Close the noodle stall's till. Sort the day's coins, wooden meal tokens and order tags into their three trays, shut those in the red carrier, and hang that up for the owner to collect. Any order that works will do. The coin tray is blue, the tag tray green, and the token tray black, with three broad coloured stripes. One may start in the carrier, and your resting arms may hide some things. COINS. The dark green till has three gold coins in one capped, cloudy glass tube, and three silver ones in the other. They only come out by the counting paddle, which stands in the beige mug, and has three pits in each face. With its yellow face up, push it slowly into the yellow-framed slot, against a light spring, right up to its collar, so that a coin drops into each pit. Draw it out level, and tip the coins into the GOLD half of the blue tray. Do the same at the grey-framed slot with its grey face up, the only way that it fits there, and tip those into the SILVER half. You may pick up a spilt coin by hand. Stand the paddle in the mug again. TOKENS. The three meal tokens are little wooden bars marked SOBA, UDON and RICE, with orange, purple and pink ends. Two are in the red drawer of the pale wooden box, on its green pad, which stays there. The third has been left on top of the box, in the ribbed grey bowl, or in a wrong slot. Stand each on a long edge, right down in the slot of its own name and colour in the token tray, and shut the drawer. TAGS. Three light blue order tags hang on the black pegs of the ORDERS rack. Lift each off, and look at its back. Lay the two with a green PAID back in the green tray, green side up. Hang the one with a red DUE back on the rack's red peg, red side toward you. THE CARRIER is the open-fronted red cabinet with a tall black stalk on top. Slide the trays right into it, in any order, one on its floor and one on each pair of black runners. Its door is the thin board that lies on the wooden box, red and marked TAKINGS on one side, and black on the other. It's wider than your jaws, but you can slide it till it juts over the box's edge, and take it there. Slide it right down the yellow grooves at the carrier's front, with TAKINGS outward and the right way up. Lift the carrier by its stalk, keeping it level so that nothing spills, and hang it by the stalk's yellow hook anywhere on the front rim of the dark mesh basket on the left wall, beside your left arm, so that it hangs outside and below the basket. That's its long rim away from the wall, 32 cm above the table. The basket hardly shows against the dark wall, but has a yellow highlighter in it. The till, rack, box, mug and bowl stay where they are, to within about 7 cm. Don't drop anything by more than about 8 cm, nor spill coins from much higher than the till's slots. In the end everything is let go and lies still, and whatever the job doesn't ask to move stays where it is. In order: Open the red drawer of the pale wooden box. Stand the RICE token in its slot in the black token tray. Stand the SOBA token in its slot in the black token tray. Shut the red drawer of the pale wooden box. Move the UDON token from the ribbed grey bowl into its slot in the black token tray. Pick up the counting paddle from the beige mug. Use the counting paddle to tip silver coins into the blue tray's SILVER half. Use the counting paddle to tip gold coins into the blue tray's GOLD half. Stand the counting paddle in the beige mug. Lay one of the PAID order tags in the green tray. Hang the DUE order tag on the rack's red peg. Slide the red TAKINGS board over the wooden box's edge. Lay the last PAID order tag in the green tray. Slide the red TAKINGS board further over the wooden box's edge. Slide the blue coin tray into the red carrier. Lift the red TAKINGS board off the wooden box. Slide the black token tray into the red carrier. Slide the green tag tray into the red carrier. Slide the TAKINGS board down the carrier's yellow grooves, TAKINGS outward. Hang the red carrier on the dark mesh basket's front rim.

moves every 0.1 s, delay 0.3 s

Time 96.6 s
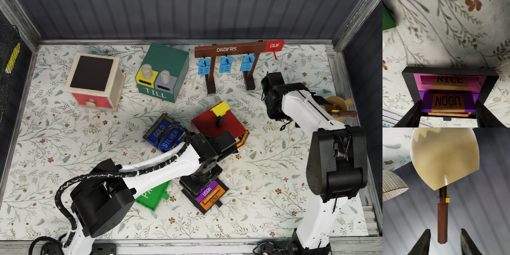C567 R606696349594531513502457590033 L511723299508599486570504571063

hold
L504495501502501497490
L507491500504503496490
L507492499504503496490
L506493497503503496490
L503496498502502497490
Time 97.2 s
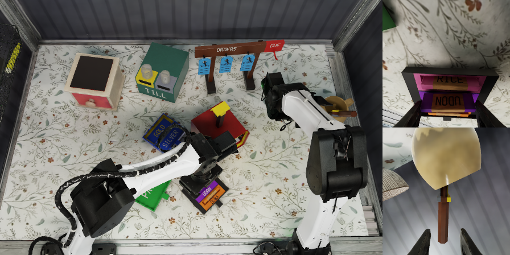C567 R606696349594531513502458591033 L511723299508599487570504571063

L500499499
L499502498501501499490
L499500498
L500498499
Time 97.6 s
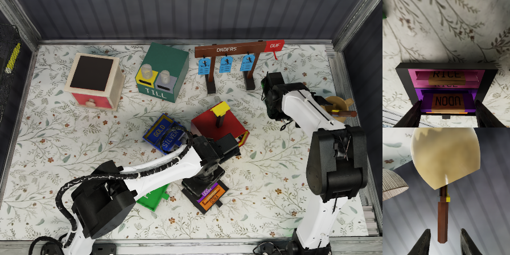C567 R606696349594531513502458591033 L513724298509599487571502570063

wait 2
L499498500
hold
L499498500
L500497500
L501495501
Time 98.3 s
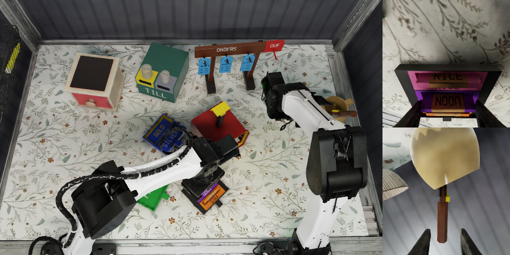C567 R606696349594531513502457590033 L513725298509599487571502570063

L501495501
L501497501
L500499500
hold
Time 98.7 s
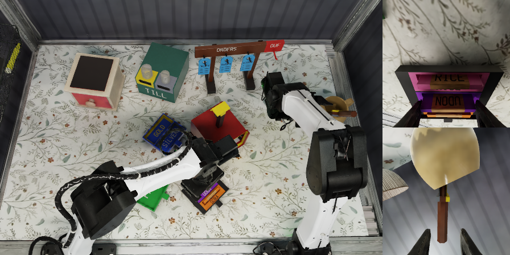C567 R606696349594531513502457590033 L512725298509599487572502570063

hold
L499503501
L499505503498499500490
L499506504
L499508503
L500511501499500500490
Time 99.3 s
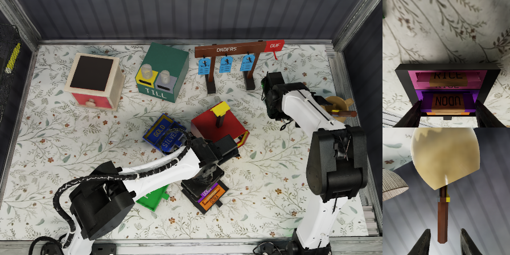C567 R606696349594531513502457590033 L513724298510599488572501570063

L500511500
L499511498500501501490
L499508500
L499507500
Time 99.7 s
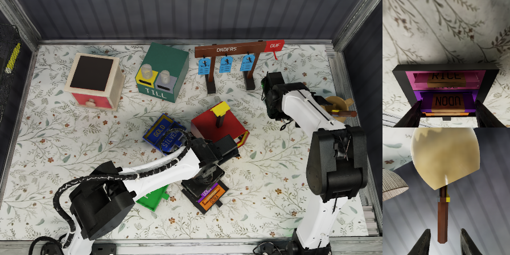C567 R606696349594531513502457590033 L513725298511599488572500569063

L499506500
L499506500
L499506500
L499505500
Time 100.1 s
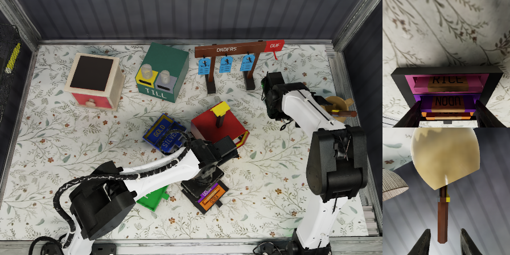C567 R606696349594531513502457590033 L513726298511599488573500569063

L499505500
L499504500
L499504500
L499504500
L499504500
L499504500
L499503500
hold
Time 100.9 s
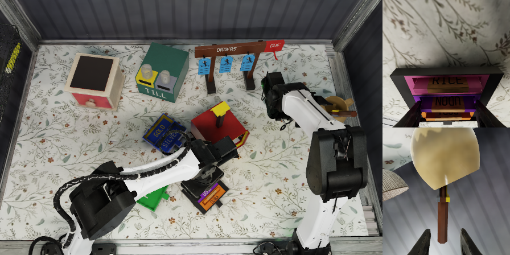C567 R606696349594531513502457590033 L513726298511599489573500569063

hold
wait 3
R504500500502500501507 L499501500499499501516
R508500500504501503507 L499501500499500501516
R515504500503501504500 L501487501500500499512
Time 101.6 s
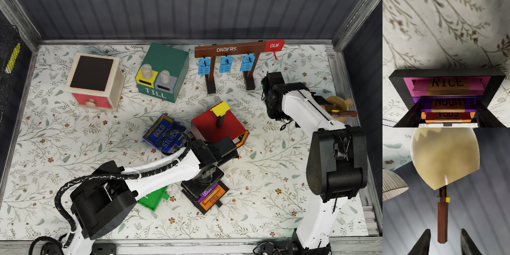C567 R606696349594531513502457590033 L513726298511599488573500569063

R521506498502501504500 L505471502502500497500
R520507499501500503500 L498459508504501498500
R517507501 L491450514506503500500
R510504502 L489454513506503500500
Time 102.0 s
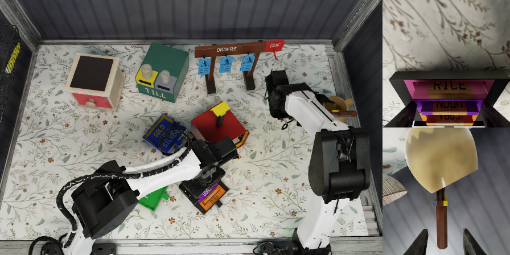C567 R609697350593533513505453588040 L512727298510599488573502569077

R508504502 L479454518509505502460
R508503501498498500500 L471456522511508503460
R510504500 L467456524513511504471
R510504499498499499500 L466454528515513504491
